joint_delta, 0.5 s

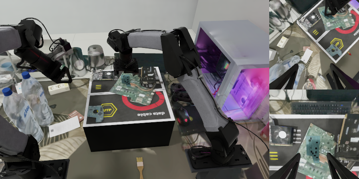R joints 37 138 121 -55 12 34, 449 -15 260, 33 0 -94, 2 -100 1, 70. L joints -2 81 65 -51 21 38, 318 243 371, 34 -35 -87, -70 -72 2, 86. Camera -266 8 820, 73 -7 -68, -9 -100 0

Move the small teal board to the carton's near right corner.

R500500500500500500499 L527433481462461458501
